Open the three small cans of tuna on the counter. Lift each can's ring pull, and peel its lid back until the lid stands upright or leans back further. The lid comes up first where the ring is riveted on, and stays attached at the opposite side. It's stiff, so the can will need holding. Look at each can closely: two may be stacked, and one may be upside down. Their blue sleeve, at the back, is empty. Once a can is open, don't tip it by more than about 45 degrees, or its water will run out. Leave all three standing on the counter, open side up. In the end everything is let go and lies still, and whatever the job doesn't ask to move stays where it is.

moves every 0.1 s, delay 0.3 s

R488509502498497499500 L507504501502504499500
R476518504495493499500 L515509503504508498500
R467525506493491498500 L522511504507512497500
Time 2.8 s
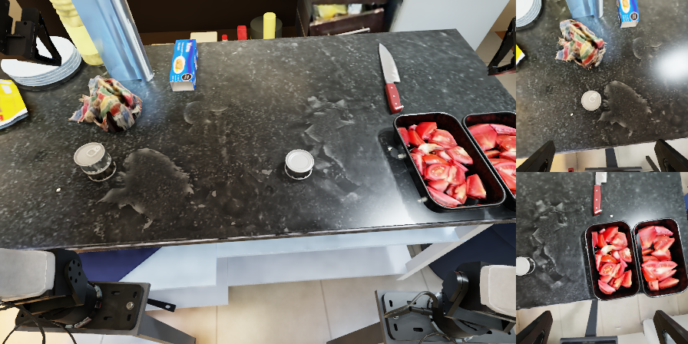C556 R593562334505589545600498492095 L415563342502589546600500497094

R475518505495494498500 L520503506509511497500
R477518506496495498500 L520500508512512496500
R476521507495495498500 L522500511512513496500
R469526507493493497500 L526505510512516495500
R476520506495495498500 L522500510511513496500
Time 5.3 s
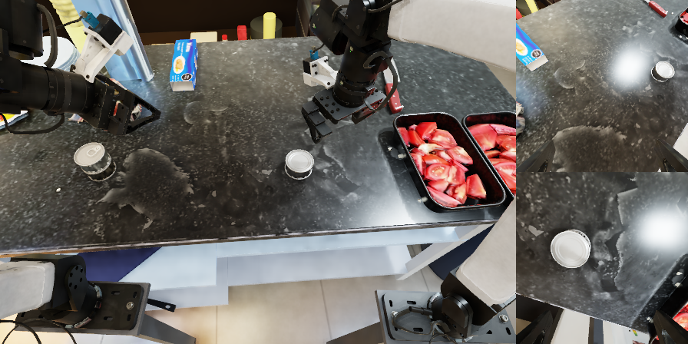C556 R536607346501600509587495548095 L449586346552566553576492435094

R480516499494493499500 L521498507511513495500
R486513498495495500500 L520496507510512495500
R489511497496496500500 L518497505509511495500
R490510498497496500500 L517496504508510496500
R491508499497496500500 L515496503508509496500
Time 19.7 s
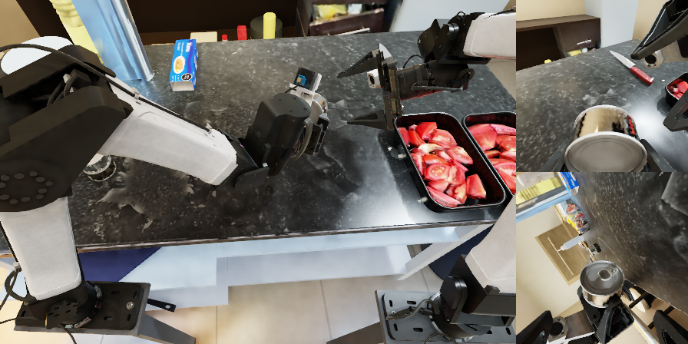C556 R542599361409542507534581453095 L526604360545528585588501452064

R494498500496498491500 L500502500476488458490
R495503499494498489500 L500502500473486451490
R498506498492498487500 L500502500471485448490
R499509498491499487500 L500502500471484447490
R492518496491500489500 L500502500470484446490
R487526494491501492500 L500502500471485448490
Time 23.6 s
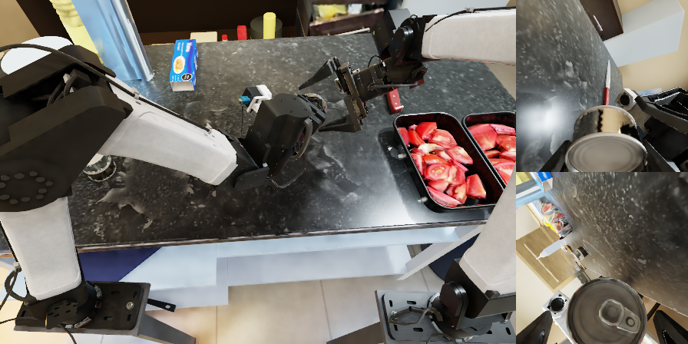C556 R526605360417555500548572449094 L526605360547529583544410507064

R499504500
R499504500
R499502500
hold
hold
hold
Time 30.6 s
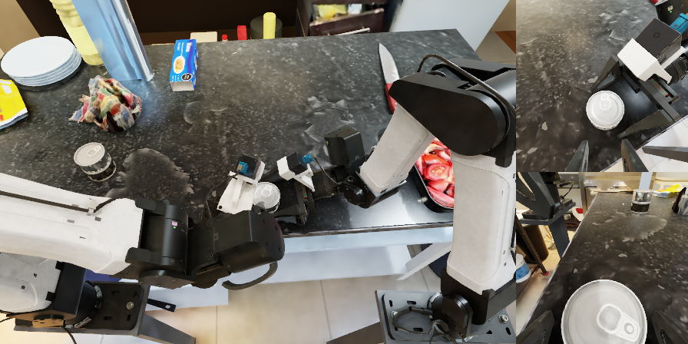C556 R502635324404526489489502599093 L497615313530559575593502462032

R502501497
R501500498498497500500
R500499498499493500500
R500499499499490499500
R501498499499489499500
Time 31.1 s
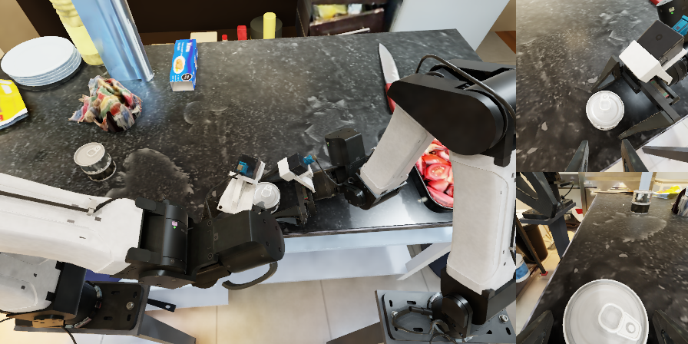C556 R502635323404526488488501599093 L497615313530558575593502462032

R503498497498489499500
R505497496498489499500
R505497496498492500500
R505497496498495500500
R506498495498497500500
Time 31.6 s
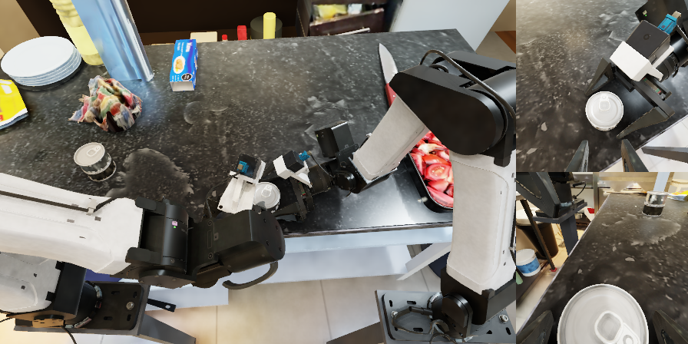C556 R501635323407526476475501597093 L497615313530558575593501462032

R505497497
R503496500
R503496502
R502496502
R501497502
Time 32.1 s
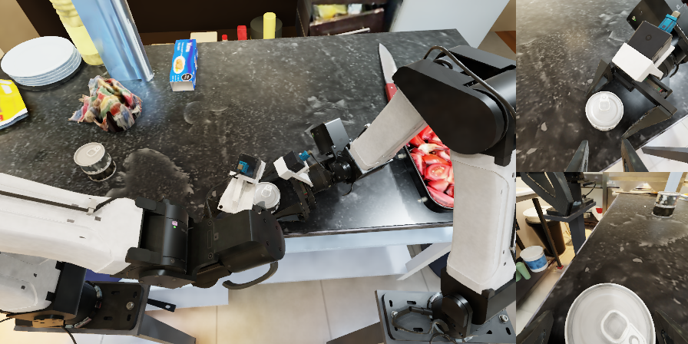C556 R501635322408526471471501596093 L497615313530558575593501462032

R500497501
R500498501
R500498501
R500498501
R500498501
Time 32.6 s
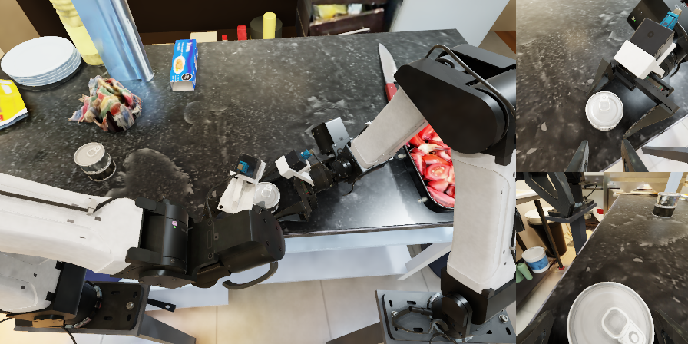C556 R502634322408525471470502596093 L497615313530558575593501462032

R499498502
R499499502
R499499501
hold
R499499501501500500460
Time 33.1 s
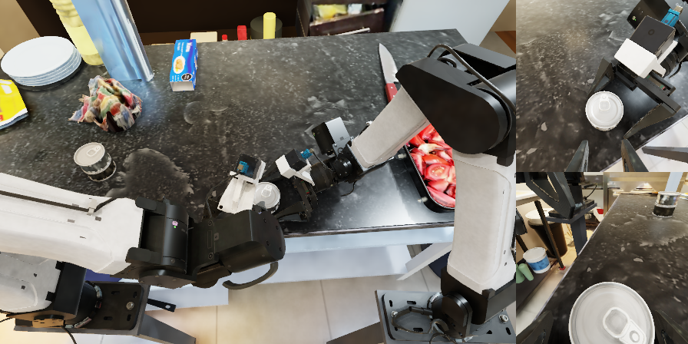C556 R502634322408525471471503596093 L497615313530558575593501462032

R500500501501500500460
R500500501500500500460
R500501500500500500460
R500501500500500500460
R500501500500500500460
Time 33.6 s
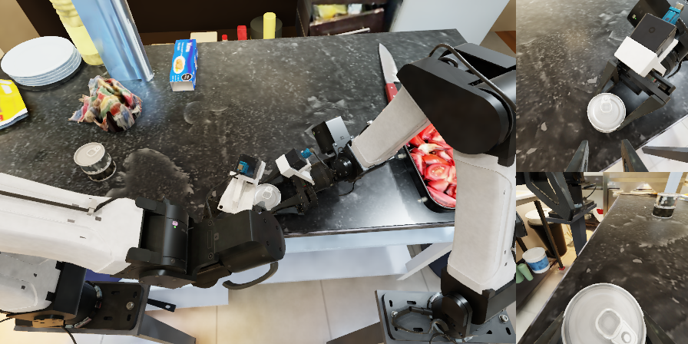C556 R502634322408525471471503596064 L497615313530558575593501462032

L503509510
L506516518
L506519520500500499500
L506518517499502498500
L506515512499503497500
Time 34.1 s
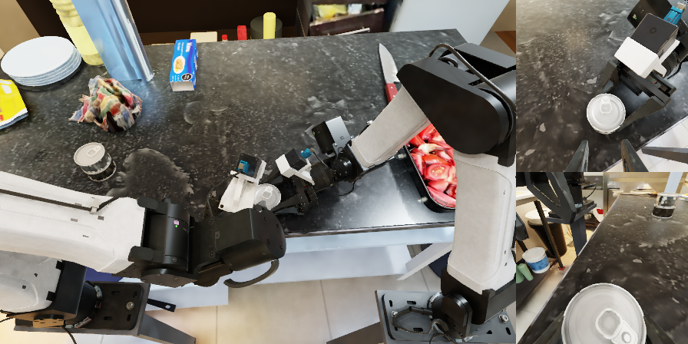C556 R502634322408525471471503596064 L498617315529559576593501464032

L505514510499503497500
L503512506499503498500
L502511505499503499500
L501511504499502499500
L500512504499502499500
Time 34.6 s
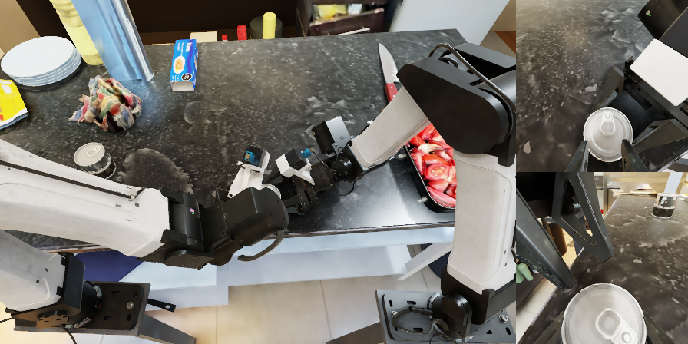C556 R502634322408525471471503596064 L501622322531559575593497464032

L499512504498502499500
L498512504
L498510503
L497509501
L496507499
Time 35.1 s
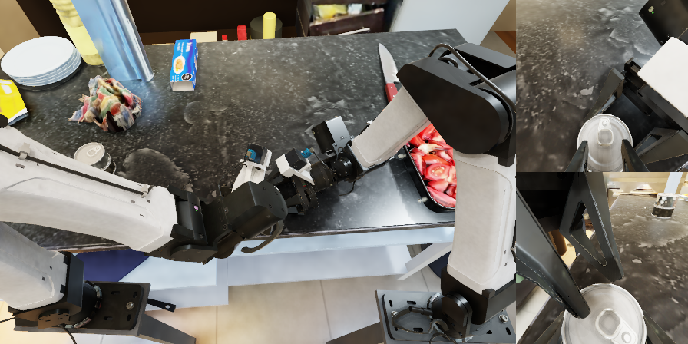C556 R502634322408525471471502596064 L502624324533559574593493464032

L495507499
L494507498
L494507498
L495506498
L498503499
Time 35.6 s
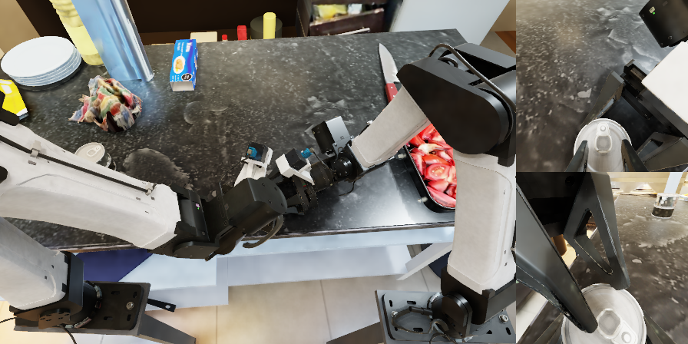C556 R502634322408525471471502596064 L503625325534559573593492463032

hold
hold
hold
L502504502500501501500
L504507503500501503500
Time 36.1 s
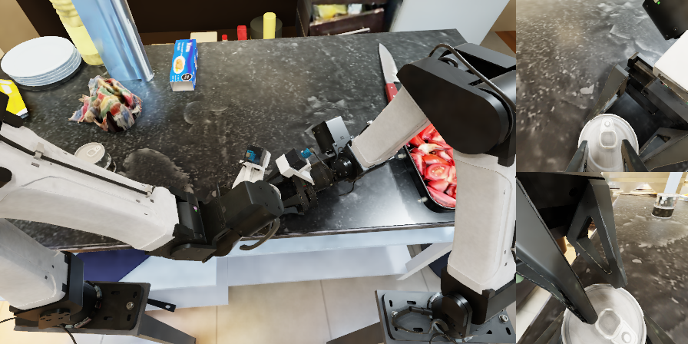C556 R502634322408525471471502596064 L502626325534560573592493463032

L504506503
L506504503
L508502504500501501500
L508502504
L506503504500501502500
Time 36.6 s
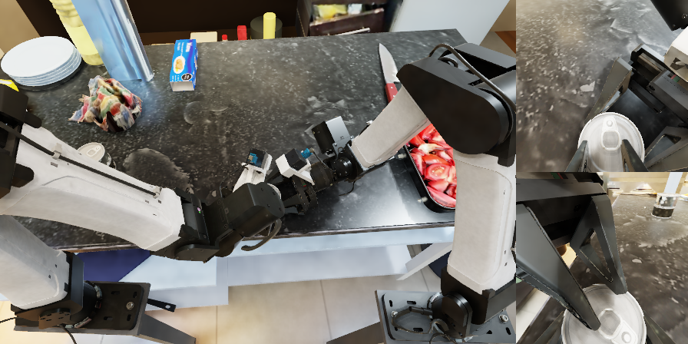C556 R502634322408525471471502596064 L502629325533561572592496462032

L504504502
L503506502
L502508501
L501507500
L500507499498500503500
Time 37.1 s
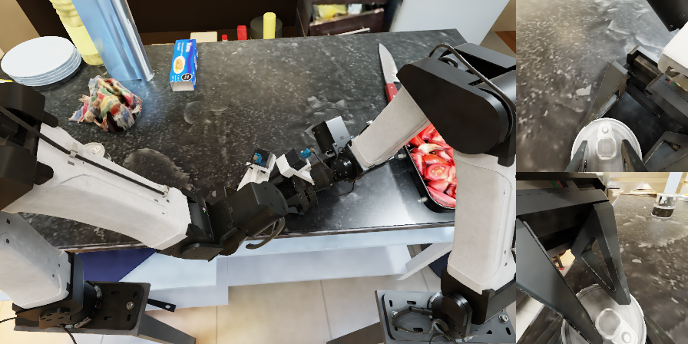C556 R502634322408525471471502596064 L504630326533560573592497461032

L499508498497500503500
L499508498497500503500
L499508498497500503500
L499507498497501503500
L498507498498501503500
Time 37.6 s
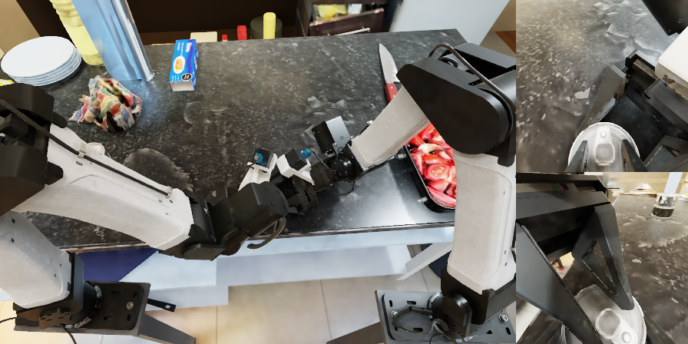C556 R502634322408525471471502596064 L504630327534559574592496461032

L498507497498501503500
L498507497498501502500
L498507497498501502500
L498506497498501502500
L498506496498501502500
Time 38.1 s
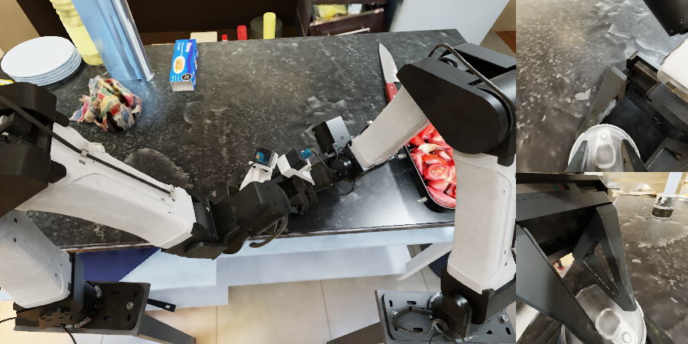C556 R502634322408525471471502596064 L504630327533559574592497462032

L498506496498501502500
L497507496498501502500
L497507495498501502500
L497507495498501502468
L497507495498501502468
L497507495498501502481
L497507495498501502481
L497506496498501502481
L497503496490501505490
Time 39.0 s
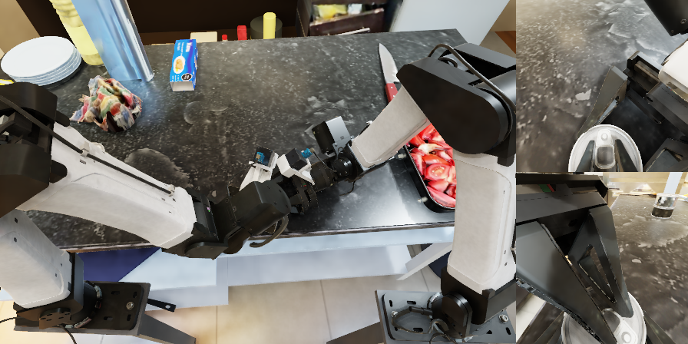C556 R502634322408525471471502596064 L504630327532559574592497462020

L497499496483501508490
L498498495476501509490
L497497495473502510490
L497498494481502507490
L497499493488502504490
L496499494495501502514
L497498495497501502512
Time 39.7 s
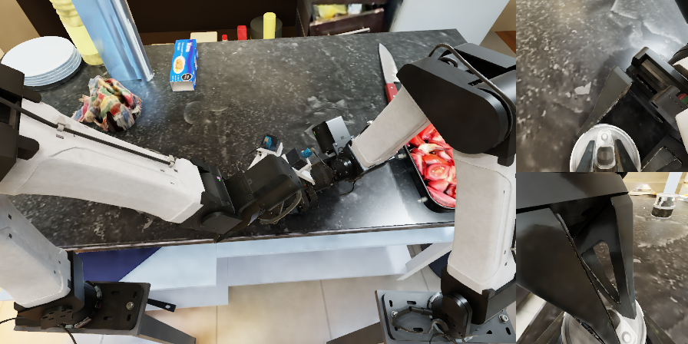C556 R502634323408525471471503596064 L504630328525578558593497463020

L497498495498501501510
L499495499
L499495500
L499495500
L500497501509500497500
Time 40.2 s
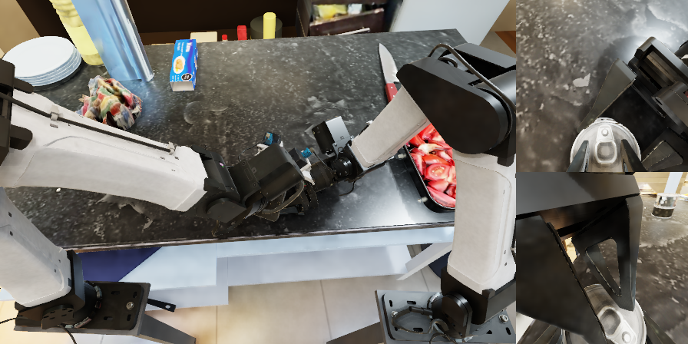C556 R502634322408525471471503596064 L504631327524581554593497462031

L501498503516500493500
L502501504523500490500
L504501507526499489500
L504503507519499491500
L504504507511498494500
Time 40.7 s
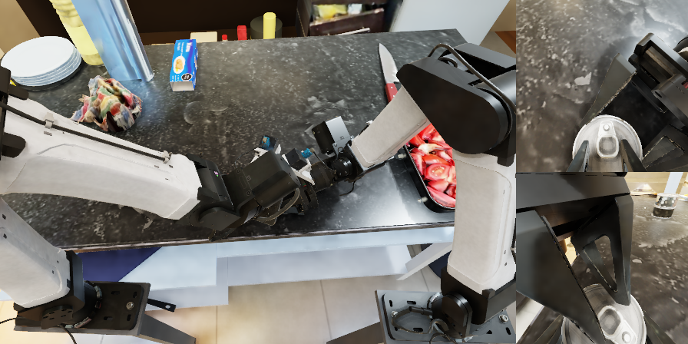C556 R502634322408525471471502596064 L503630326528574561592497461031

L503505506505499497500
L502506504
L500506503
L500506502
L500506502
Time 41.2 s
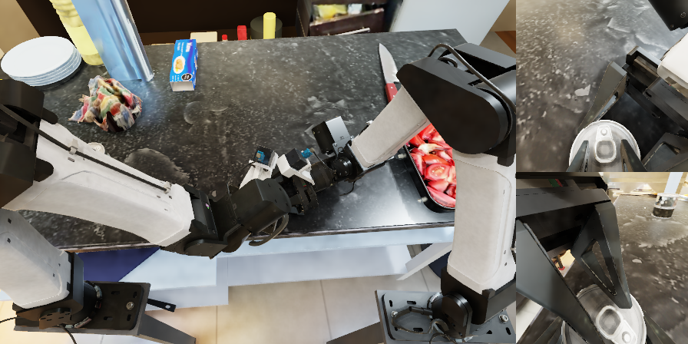C556 R502634322408525471471502596064 L504630326532562572592497461031

L499506501
L499506501
L499506501
L498506500
L498506500
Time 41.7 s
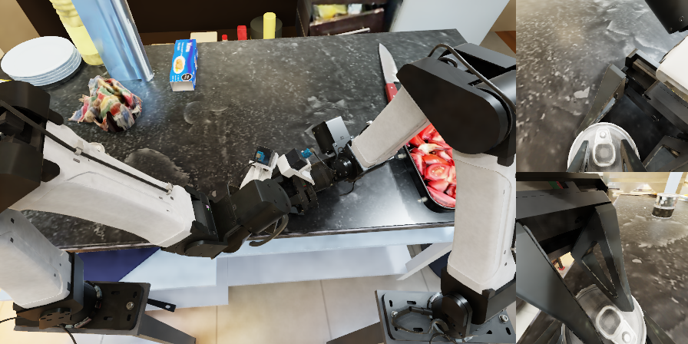C556 R502634322408525471471502596064 L504630327533560573592496461031

L498506500
L498506500
L497506499
L497506499499500501470
L498506499499500501470
